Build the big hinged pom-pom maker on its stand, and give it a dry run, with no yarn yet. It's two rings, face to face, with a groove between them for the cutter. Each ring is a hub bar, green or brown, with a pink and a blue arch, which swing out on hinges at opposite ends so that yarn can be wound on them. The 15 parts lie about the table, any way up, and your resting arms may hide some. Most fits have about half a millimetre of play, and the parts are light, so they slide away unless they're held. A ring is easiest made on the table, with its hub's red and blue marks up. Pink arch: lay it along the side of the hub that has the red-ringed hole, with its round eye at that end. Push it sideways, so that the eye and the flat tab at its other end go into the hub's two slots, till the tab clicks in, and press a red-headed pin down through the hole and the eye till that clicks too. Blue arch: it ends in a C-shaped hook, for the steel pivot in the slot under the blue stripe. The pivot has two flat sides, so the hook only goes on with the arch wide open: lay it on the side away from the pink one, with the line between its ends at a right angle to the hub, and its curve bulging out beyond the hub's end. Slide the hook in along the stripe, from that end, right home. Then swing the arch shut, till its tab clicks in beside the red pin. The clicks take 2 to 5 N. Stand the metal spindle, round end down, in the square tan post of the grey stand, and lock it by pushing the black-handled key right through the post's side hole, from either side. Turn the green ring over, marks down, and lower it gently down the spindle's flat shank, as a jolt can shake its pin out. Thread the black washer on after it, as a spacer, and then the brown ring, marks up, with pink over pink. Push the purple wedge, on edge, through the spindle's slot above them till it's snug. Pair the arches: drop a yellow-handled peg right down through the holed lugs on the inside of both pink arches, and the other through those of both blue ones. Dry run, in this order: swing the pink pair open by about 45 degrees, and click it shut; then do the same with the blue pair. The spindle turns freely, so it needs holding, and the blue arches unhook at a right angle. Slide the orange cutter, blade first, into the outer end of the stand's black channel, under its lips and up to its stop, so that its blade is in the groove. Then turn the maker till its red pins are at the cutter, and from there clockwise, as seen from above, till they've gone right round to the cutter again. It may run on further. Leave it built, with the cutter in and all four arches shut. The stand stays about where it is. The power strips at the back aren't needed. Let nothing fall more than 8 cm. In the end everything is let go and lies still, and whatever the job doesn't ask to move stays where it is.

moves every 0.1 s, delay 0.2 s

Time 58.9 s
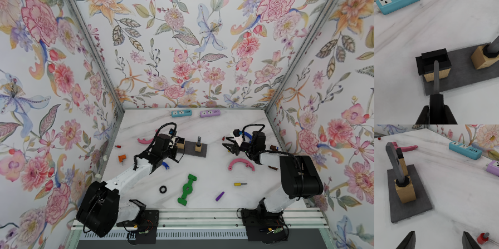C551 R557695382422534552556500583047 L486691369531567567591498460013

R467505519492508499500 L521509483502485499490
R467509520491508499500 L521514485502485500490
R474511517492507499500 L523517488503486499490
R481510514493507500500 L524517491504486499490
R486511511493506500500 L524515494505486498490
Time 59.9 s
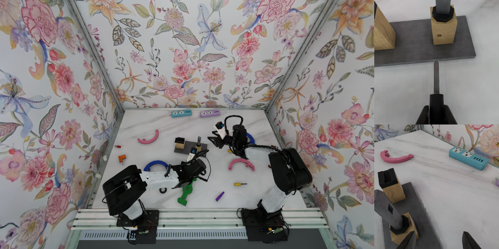C551 R537692390426538556561503579047 L510709353517569570597502474013

R521503471 L507498521506495496490
R520500470504496501500 L504499519505496498490
R519500468504494501500 L502495519504497498490
R518503468503494501500 L501495518504497499490
R515503469503494501500 L500494515503497499490
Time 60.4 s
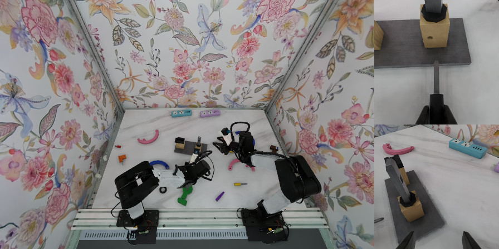C551 R545696381427539557563503578047 L515713356517567572598499479013

R511503472503493501500 L501493511503498500490
R510504474502494501500 L501491510503499500490
R509504477501494501500 L501492510503499500490
R506504480501495501500 L500492510503499501490
R503505483500495501500 L500492509503499501490
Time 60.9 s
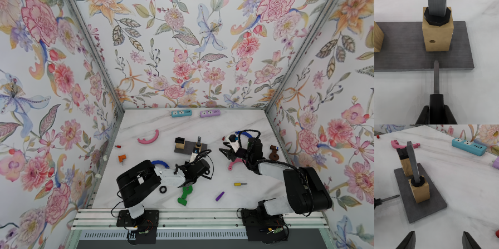C551 R552696372426537556561500580047 L515714357516566573598497480013

R502506484499496501500 L499493509
R503506485499496501500 L499493509
R504506484499496501500 L499493509
R504506484499496501500 L499493509
R503507483498496501500 L499493509
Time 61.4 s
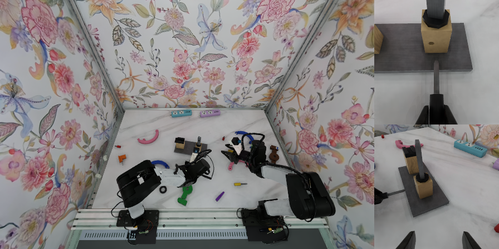C551 R555695369424535556559498581047 L515714357517566574598497480013

R501507486497496501500 L499494508
R500508488497497501500 L498495506
R499509489496497501500 L498496506
R499509490496497500500 L498496505
R499508491496498500500 L498497504
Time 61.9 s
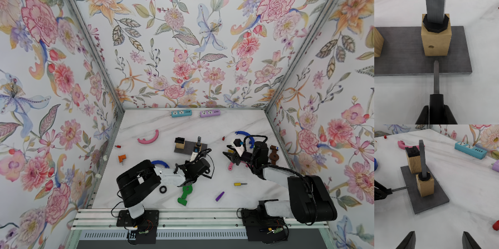C551 R556695367424533555558497581047 L515713358517565574598497480013

R499508491496498501500 L499497504
R499507491497498501500 L498497504
R499507492497498501500 L499497504
R499507492497498501500 L498497504
R499507492497498501500 L498497504
R499507492497498501500 L498497504
R499507492497498501500 L499497504
R499506493497498501500 L498497504
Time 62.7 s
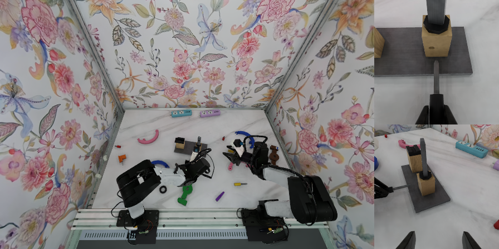C551 R556695366424534555557497582047 L515713359517565574598497480013

R499503495 L499498503
R500502497 L498499503
R500502498 L498499502
R500502498 L499499502
R500502498 L499499502
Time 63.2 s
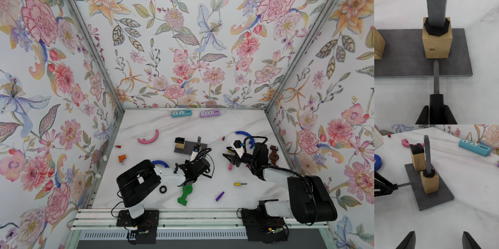C551 R556696365422534553556499583047 L515712359517564575598498480013

R500502498 L499499502
R500502498 L499499502
R500502498 L499499502
R500502498 L498499502
R500502499 L498500501
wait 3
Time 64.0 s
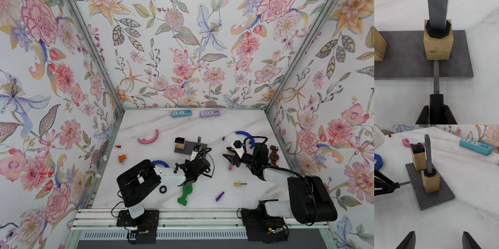C551 R556696364422534553556500583047 L515712360516564575598498481013

L499502502
L499503505
L500505507499499500490
L501504508
L503503508
L504503507
L505503507
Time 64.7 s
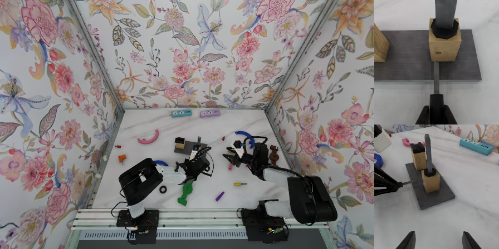C551 R556696364422534553556500583047 L514713361513565575598500482013

L506502504
L507500502499502498490
L507499500499502498490
L507499499499502498490
L505502498498502498490
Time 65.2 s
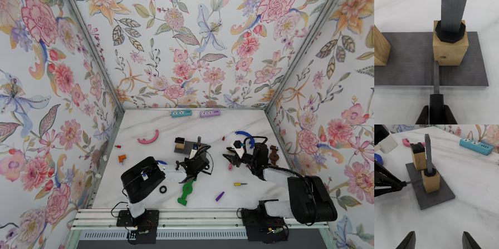C551 R556696364422534553556500583047 L513714364512564576599501484013

L504503498498502498490
L504502498498502498490
L504502498498502498490
L504502498498502498490
L504502498498502498490
L504502498498502499490
L504502498
L502501499
L502501499
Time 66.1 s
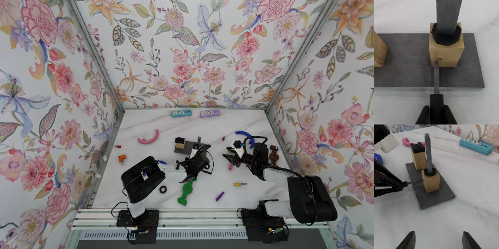C551 R556697364422534553556500583047 L514714364513565575599499483013

L502501499
L502501499
hold
hold
hold
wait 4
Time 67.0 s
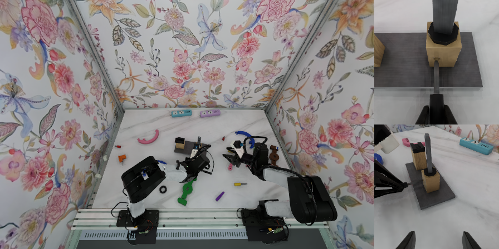C551 R556697364422535553556500583047 L515715364514565575598499482013

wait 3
L500500501
hold
L501500502
L500500503
L500500503
L499500503
L499500504
L499500505
L498500506
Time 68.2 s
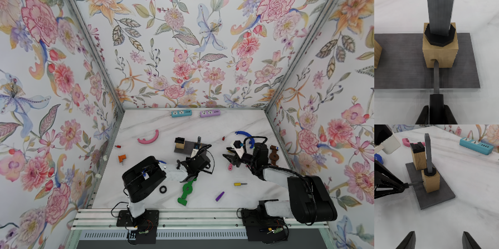C551 R556697364422535553556500583047 L516715364515565574598498482013

L498499507
L499498508
L499497508
L499497508
L499496508502499498490
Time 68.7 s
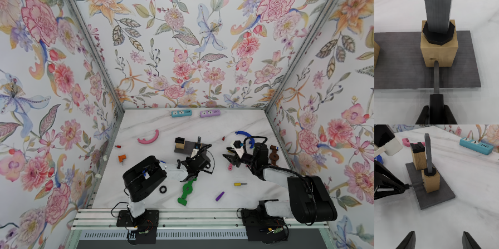C551 R556697364422535553556500583047 L516715364515567573598500481013

L498496508502499498490
L498496508502498498490
L498495508503498498490
L498495508503498498490
L498495508503498498490
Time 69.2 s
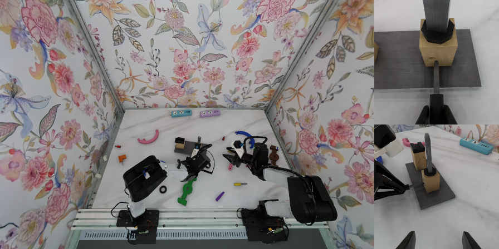C551 R556697364422535553556500583047 L516716364515567573598500480013

L498495508503498498490
L498495508503498498490
L498495508503498498490
L499495508503498498490
L499495508503498498490
L499495507502498498490
L499496507502498498490
L499496507502498498490
L499495507502498498490
L499495507502498498490
L499495507503498498490
L499495507503498498490
L499495507502498498490
L499495507502498498490
L499495507502498498490
L499495506503498498490
L499495506503498498490
L499495506503498498490
L499495506503498498490
L499495506503498498490
L499495506502498498490
L499496506502498498490
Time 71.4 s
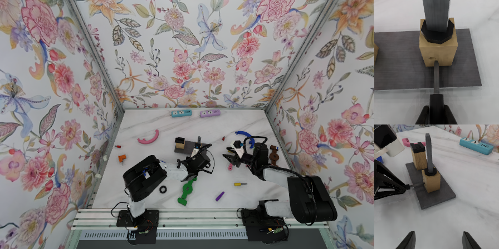C551 R556697364422535553556500583047 L516716365515567573598500480013

L498496504502498498490
L498496504502498499490
L498496503
L498496503
L498496503
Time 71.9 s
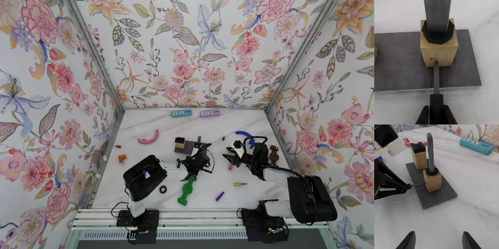C551 R556697364422535553556500583047 L516716366516567573598499480013

L498497499502497499490
L497497492502496499490
L496497488502495499490
L496497489502495500490
L497498489501497501490
L498501487
L497502488
L497501488
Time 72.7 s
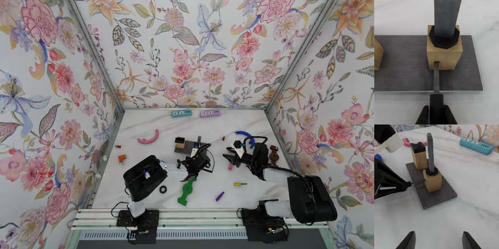C551 R556697364422535553556500583047 L516715366514564576599497484013

L497502488
L497501488
L497501488
L496501488
L497501488
L497502488
L497501488
L497501488
L496501488
L497502488
L496501488
L497501488
L496502488
L497502488
L497502488
L497501488
L497502488
L497502488
L497501488
L496501488
L496501488
L496502488
L497502488
L497501488
L497502488
L497501488
L497501488
L497501488
L496501488
L496501488
L496502489
L496502490
L496502490498500502490
L496502490498500502490
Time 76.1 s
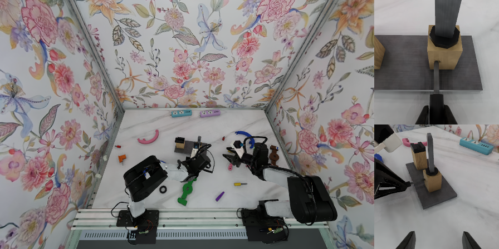C551 R556697364422535553556500583047 L516714366513563576599497485013

L496502490498501502490
L496502490498501503490
L496502490498501503490
L498502490498501502490
L497502490498501502490
L497502490498501502490
L497502490498501502490
L497502490498501502490
L497502490498501502490
L498502491498501502490
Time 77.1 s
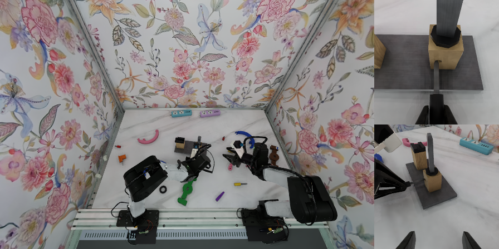C551 R556697364422535553556500583047 L515715366513563576599497486013

L500502492497502502490
L500504494497502502490
L499504495497501502490
L500504496498501501490
L500503496
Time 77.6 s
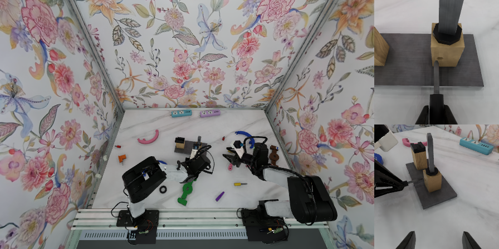C551 R556697364422535553556500583047 L515714364512563577599498486013

L501503496
L501503496
L501503496498502501490
L501503496498502501490
L501503496498502501490
L501503496498502501490
L501503496498502501490
L501503496
L501503497
L501503497
L501502498
L501502498
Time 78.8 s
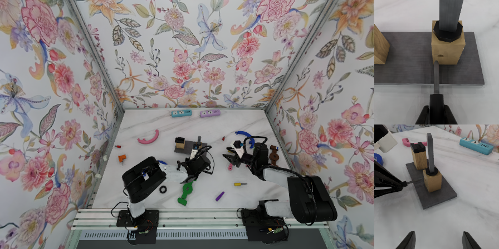C551 R556697364422535553556500583047 L514714364511564576599499486013

L502502499
L502502499
L503502500
L504501501
L505501503
L506501504500502500490
L506501504
L506501504
L506501504
L506501504
L506501504
L506501504
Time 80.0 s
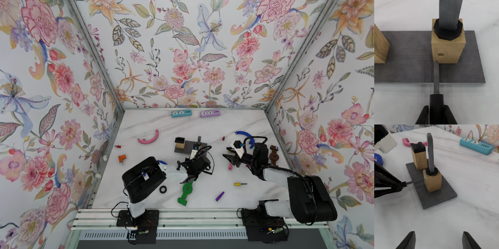C551 R556697364422535553556500583047 L514715364511564576599499486013

L505501503
L504501502
L502501502
L502501502
L502501502
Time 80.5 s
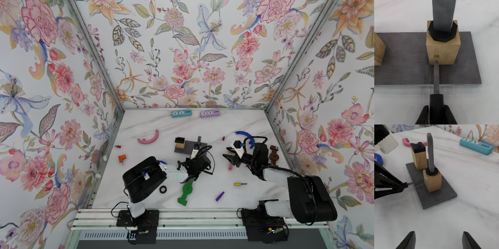C551 R556697364422535553556500583047 L516714364513564576599499484013

L502501501
L502501501
L502501501
L502501501
L502501502
L502501502
L501501501
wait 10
L500500501
L499500501
L499500502
L498500502
L498500502
L497500502
L497500502
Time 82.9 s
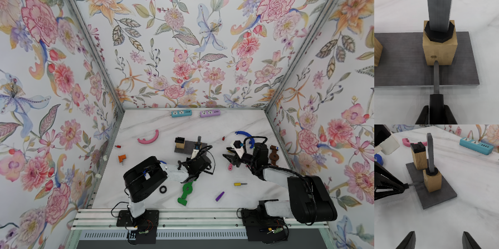C551 R556697364422535553556500583047 L516715364514564576599499483013

L497500502
L497500502
L497500502
L496500502
L497500502
L497500501
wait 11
L499500500
L499500501
L499500502
L500501502
hold
hold
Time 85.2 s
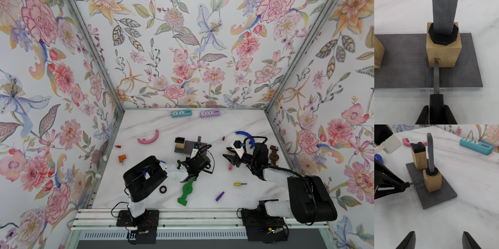C551 R556697364422535553556500583047 L515715365513564576599499484013

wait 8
L501500501
L501499502
L501498503
L502498504
L502498504
L503497505
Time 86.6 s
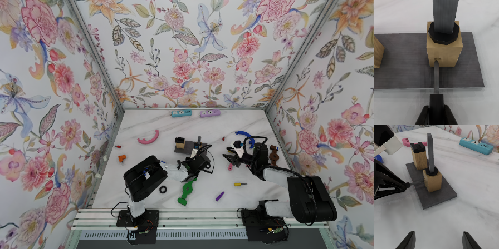C551 R556697364422535553556500583047 L515715365513564575599499484013

L503496506
L504496507
L503495508
L503494508
L503493508
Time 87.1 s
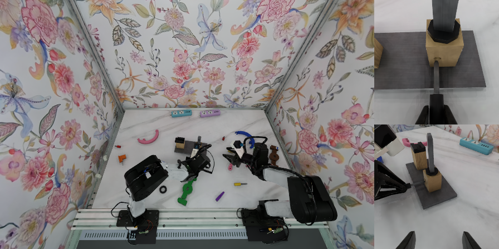C551 R556697364422535553556500583047 L515716366513565575599500483013

L503493508
L503493508
L502493508
L502493508502499498490
L502492508502499498490
L502492508502499497490
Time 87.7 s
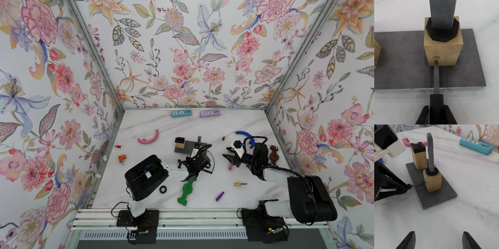C551 R556697364422535553556500583047 L516717366513566574598500482013

L502492508502499497490
L502492508502498497490
L502492508502498497490
L502492508502498497490
L502492508503498497490
